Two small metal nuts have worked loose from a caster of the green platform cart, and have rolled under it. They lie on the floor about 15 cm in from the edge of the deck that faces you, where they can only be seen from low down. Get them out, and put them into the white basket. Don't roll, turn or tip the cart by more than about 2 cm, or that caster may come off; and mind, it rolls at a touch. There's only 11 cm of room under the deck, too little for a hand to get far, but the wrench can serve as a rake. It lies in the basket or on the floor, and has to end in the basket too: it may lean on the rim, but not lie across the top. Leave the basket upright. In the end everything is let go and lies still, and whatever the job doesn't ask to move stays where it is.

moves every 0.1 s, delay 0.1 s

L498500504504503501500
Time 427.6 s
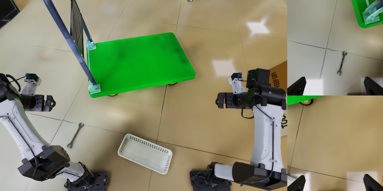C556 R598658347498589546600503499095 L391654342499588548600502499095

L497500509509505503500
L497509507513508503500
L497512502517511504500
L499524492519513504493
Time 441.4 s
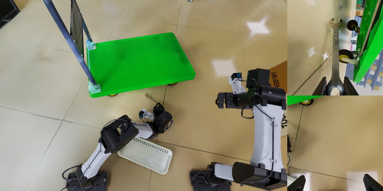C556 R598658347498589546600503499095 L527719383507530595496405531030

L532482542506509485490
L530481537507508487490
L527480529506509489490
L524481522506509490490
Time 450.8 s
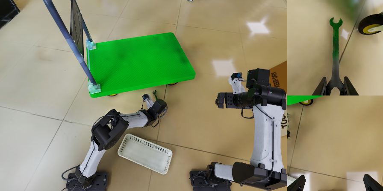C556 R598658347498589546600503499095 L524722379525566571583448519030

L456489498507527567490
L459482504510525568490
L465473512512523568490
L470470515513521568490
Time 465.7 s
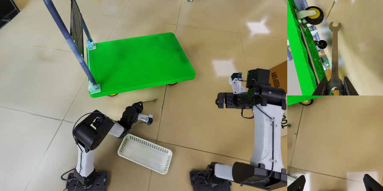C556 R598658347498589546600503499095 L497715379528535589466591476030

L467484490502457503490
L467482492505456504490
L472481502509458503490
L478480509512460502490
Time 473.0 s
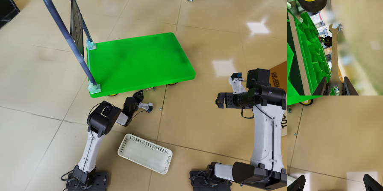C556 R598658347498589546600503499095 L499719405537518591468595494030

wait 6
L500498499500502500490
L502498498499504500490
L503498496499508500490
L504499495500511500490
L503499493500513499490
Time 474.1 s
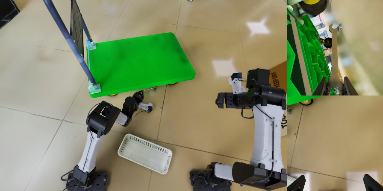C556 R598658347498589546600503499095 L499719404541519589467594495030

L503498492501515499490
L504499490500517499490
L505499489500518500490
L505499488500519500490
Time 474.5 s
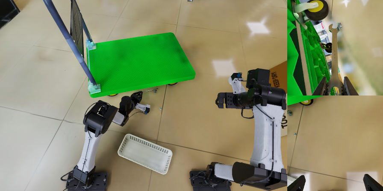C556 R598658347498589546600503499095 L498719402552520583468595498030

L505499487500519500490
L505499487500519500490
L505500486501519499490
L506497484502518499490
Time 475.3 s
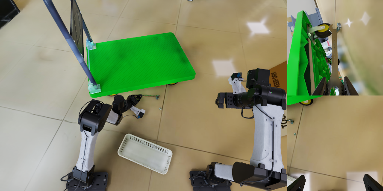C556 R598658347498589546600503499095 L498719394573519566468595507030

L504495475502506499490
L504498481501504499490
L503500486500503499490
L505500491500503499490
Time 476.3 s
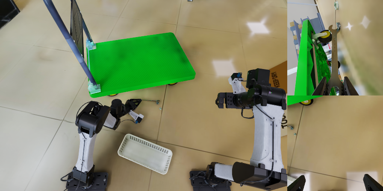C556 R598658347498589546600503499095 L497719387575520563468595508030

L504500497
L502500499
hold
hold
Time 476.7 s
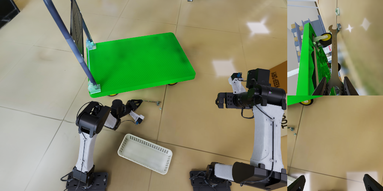C556 R598658347498589546600503499095 L499719386576520561469595508030

hold
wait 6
L499500502500500500490
L499502502498500501490
L499499505497500501490
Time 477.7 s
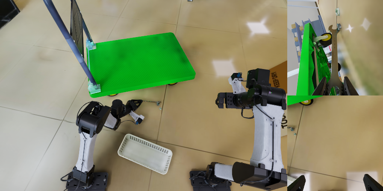C556 R598658347498589546600503499095 L499719386576520561469595508030

L499497507496500501490
L499490508496500502490
L499484509496500502490
L498478507495500502490
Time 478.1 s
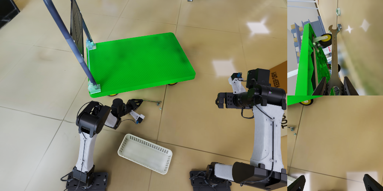C556 R598658347498589546600503499095 L500719387577522560469595506030

L497473505494500501490
L497471495489501501490
L497470486484502500490
L497472470477503499490
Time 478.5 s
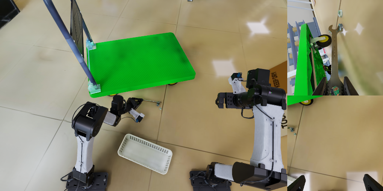C556 R598658347498589546600503499095 L499715385577530557466594496030

L495478457470503499490
L494486444465503500490
L493492436462503501490
L493494433461502502490
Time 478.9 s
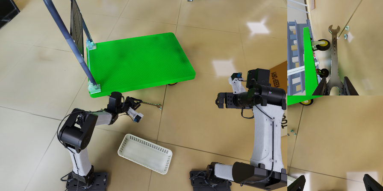C556 R598658347498589546600503499095 L497708374578543546467590472030

L495494430460502502490
L495494429460502503490
L494493428459501504490
L493492426458500506490
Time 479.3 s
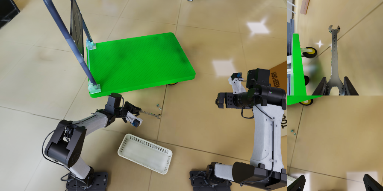C556 R598658347498589546600503499095 L496706356577558528465574443030

L494488425458499506490
L494482424457497508490
L493478422456496509490
L495475422457495510490
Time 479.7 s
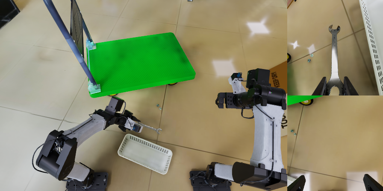C556 R598658347498589546600503499095 L496704336571570505462545419030

L497474423458495510490
L501479434466496508490
L505483446474497505490
L507498465484499501490
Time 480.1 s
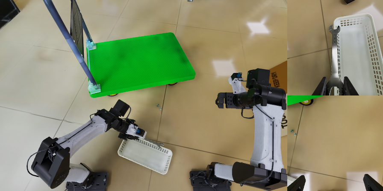C556 R598658347498589546600503499095 L498701318564575484462513408030

L509509478492500498490
L504526485494500497490
L502537489495501498490
L500539491495501498490
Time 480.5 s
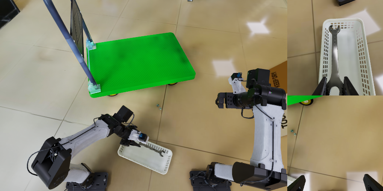C556 R598658347498589546600503499095 L498710313563575479463505407030

L500535492496501498490
L500524492497501497490
L501515492497501497490
L501507493497501497490
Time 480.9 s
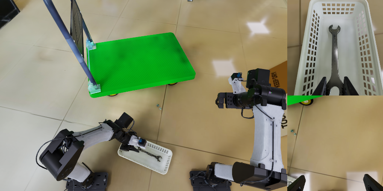C556 R598658347498589546600503499095 L497721311562575476463501407030

L498506492497501500490
L496505492497501501490
L495504492497501502490
L495503492497501502519
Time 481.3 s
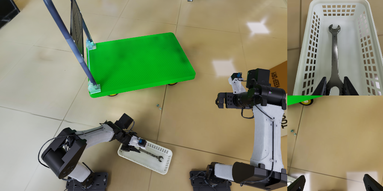C556 R598658347498589546600503499095 L498722311564573476463502407030

L494503492497501502519
L494503492497501503517
L495502492497501502500
L495501493498501502500
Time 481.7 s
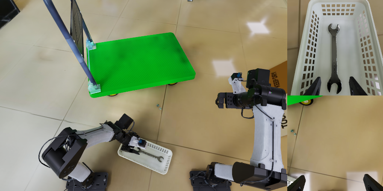C556 R598658347498589546600503499095 L498723310563573475463501407047

L496501494
L497500496
L499499498
L500498499
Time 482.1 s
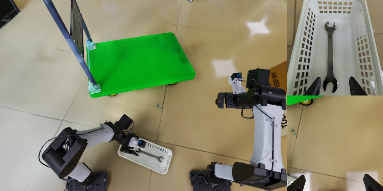C556 R598658347498589546600503499095 L497723309562574473463498407047

L501498500
L501498501
L501498501
L501498501
L501498501
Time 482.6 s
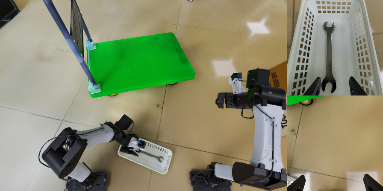C556 R598658347498589546600503499095 L497723309562574473462498408047

hold
hold
hold
R498502507502501499500 L496496496497499502500
R496505514503501498500 L492493490494499505500
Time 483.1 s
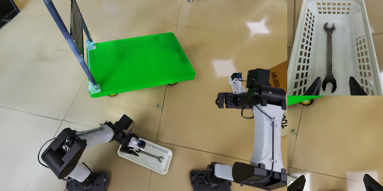C556 R598658347498589546600503499095 L497723308562574473462498408047

R485516524503499497493 L490480490493499506500
R474525530502497497493 L492470492493498507500
R459538534499493498489 L492458503495492506500
R451545536498491498493 L489453509497486507500
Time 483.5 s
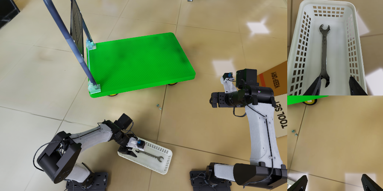C556 R589665353496589545600502506085 L495715307560575471463494407047

R446552536496490498489 L475458517496474511505
R445553535496490498493 L463464524494463514505
R445553534496491498489 L448473529492451517508
R445553533496490498492 L439479530491445518505
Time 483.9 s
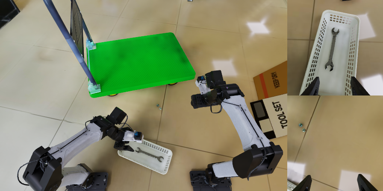C556 R569683361491593536598501522072 L487701313560579488491492401054

R445554531495490498489 L434481531491441518508
R446555529494489497493 L433480532491439518505
R447554528494489497489 L433479533492438517508
R446549530495489497492 L431478532493438517505
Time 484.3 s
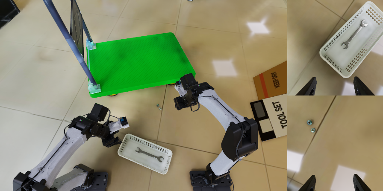C556 R551703368490597523593501535058 L467694322546588515549489413063

R450541530497490498491 L431477532493438516508
R455537526497491498495 L432476531494439515505
R467528518498494499495 L441477529496447512506
R477520513499496499500 L449480527497454510500
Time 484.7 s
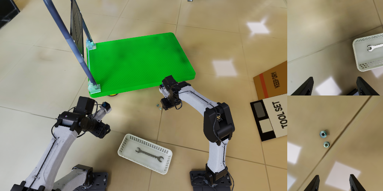C556 R536717375490598517589501545049 L449686331521593530589495454072

R487510507 L463485521498466507500
R493504505 L473487518499476504500
R496501503 L483492511500485503500
R497502502 L488495508500490502500
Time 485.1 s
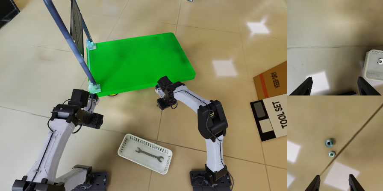C556 R533719377490598517589501546048 L441683336509594532598498478074

R497502502 L491497506500493502500
R497502502 L493496506501495502500
R497502501 L493496507501495501500
R498503500 L493496507501496501500
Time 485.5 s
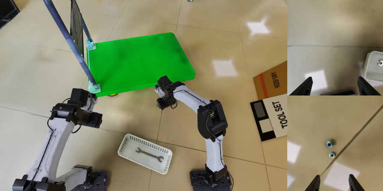C556 R533719377490598517589501546048 L440683335508595531598498481074

R500502500 L494497506501496501500
L497498504
L499499502
hold
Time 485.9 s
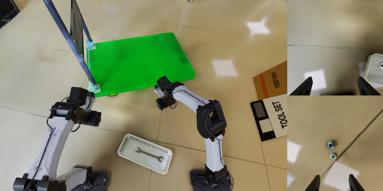C556 R532719377490598517589501546048 L439682337506595532599499484074

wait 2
R498504505501500500500
R495507510503500501500
R492518512503500501493
R491527512502500501493
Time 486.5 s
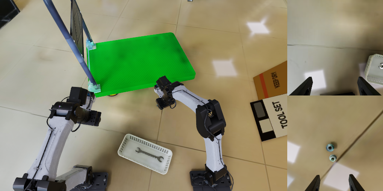C556 R532721379490598518589501546045 L439682337505595532599500485074

R492530508500500501492
R494529503499499500500
R496520499
R498513497500500500500
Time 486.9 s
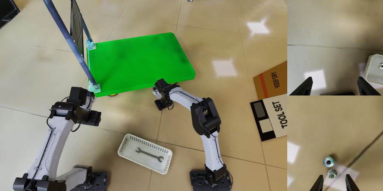C556 R530730381490598517589500546037 L439682337505595532599500485074

R499509496
R500508495
R500507494
R501508494
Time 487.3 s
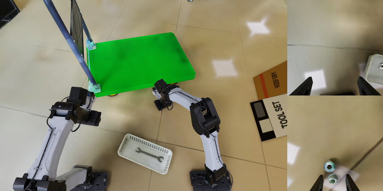C556 R530730381490598519588500547037 L439682337505595532599500485074

R501507493
R501506494
R501505495
R501505495
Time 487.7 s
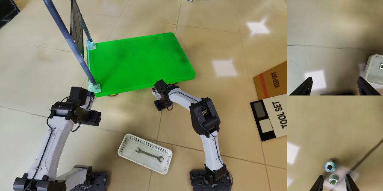C556 R530731381490598519588500547037 L439682337505594532599500485074

R501505495
R501505495
R501505495
R501505495
R501505495
R501505495
R501505495
R501505495
R501505495498500500463
R501505495498500500463
R503505496498500499484
R504505496498500499489
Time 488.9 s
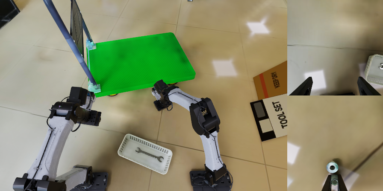C556 R529731381489598519588501547012 L439682337505594532599500485074

R504505496498500499489
R504505496498500499489
R504505496
R504505496
R504505496
R504505496
R504505496
R504505496
R504505496
R504505496
R504505496
R504505496
R504505496
R504505496
R504505496
R506501492496501498490
R509498488494501497490
R507488484494505497490
R505478481495509497490
R495469468495516497490
R483460460497520499490
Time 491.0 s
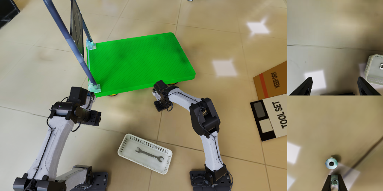C556 R530731377494599514591500541012 L439682337505594532599500485074

R468456447499524500490
R461456438499526501490
R460461432499528500490
R462466430497530499490
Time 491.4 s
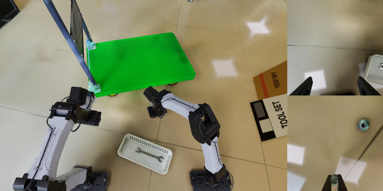C556 R516722357497599512597500524012 L439682337505594532599500485074

R465469430497532498490
R466468431498532498490
R463463435500532499490
R460462437501532500490
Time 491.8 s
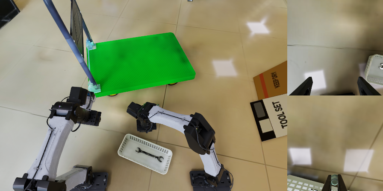C556 R503718332504600508600496501012 L439682337505594532599500485074

R456468444501528503490
R454479449500524504490
R460497464500518505490
R464508477500512506490
